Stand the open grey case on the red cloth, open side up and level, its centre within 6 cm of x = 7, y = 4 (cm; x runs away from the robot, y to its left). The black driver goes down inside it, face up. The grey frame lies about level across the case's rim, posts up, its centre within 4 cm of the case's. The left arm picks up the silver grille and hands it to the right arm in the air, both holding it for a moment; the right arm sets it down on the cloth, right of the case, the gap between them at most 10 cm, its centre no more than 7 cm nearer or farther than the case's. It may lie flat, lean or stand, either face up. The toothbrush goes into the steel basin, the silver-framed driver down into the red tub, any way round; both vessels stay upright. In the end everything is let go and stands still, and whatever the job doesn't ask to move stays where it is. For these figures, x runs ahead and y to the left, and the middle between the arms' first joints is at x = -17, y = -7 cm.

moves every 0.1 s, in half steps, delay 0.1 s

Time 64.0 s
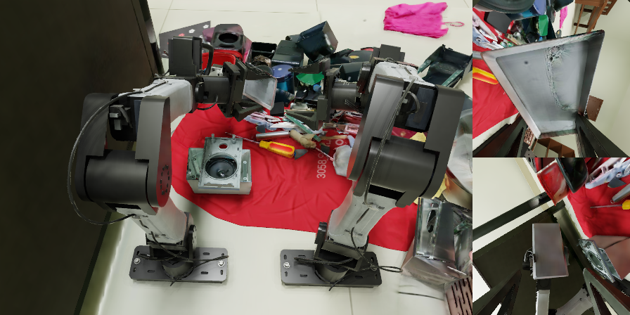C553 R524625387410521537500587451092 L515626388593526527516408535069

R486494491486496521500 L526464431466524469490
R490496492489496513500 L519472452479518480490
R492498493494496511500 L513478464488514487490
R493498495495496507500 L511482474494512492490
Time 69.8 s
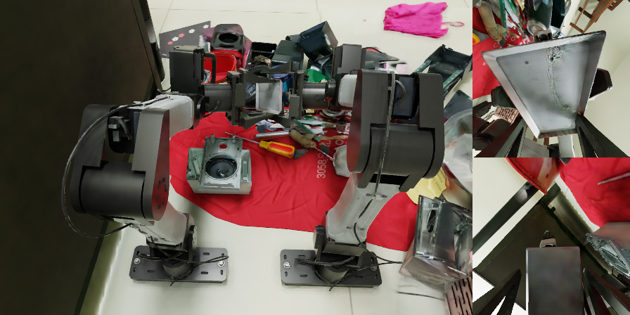C553 R510630391405517525496575434092 L518623380598515516504415553069

hold
hold
hold
hold
R498500499500500500465
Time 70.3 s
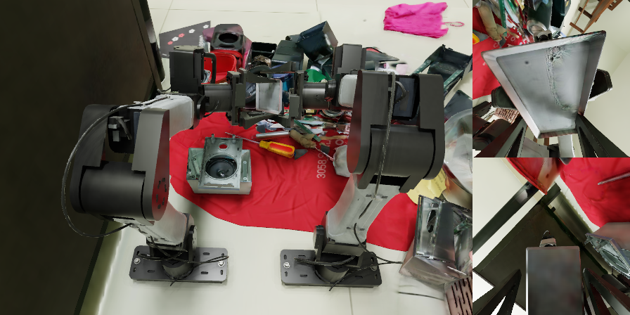C553 R510630391405517525496575434092 L518623380598515516504415553069

R498500499500500500465
R500500500500500500482
R500498500500500500486
R500498500500500500486
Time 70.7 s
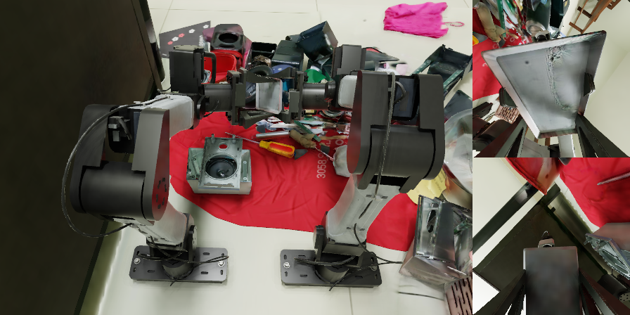C553 R510630391405517525496575434071 L518622380598514516504415552069

R500498500500500500486
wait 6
L500500500500500500524
L500500500500500500524
L500498500502500501516
hold
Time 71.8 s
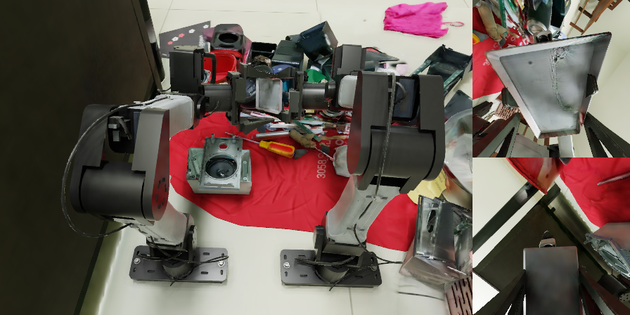C553 R510630391405517525496576435071 L518623380598515516504415553091

hold
L499496502
L483494500
L467492497
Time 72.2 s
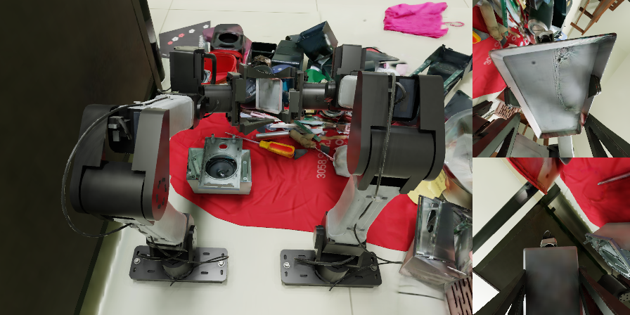C553 R510630391405517525496576435071 L518623380598515515504416555091

R516496497 L456484506514496509500
R536492494 L449478518528492518500
R542494489517496487490 L457476538551488541500
R542498489535490472490 L463482557566484559500
